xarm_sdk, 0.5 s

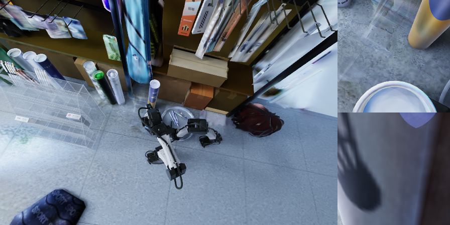R 250 256 89, 71 70 -8, 70 -71 5, 90. L 249 257 244, 65 5 -76, 8 -100 1, 91. Camera -112 366 1193, 35 -24 -91, -29 -95 14
right.set_servo_cartesian([249.9, 255.8, 89.1, 150.8, -84.6, 73.6])
right.set_gripper_position(834)
left.set_servo_cartesian([248.9, 257.4, 244.4, 179.5, -40.9, 4.9])
left.set_gripper_position(841)

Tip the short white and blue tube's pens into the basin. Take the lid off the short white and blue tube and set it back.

right.set_servo_cartesian([252.7, 253.9, 87.9, 151.4, -84.6, 73.2])
right.set_gripper_position(845)
left.set_servo_cartesian([249.5, 258.1, 244.0, 179.6, -41.0, 5.3])
left.set_gripper_position(850)
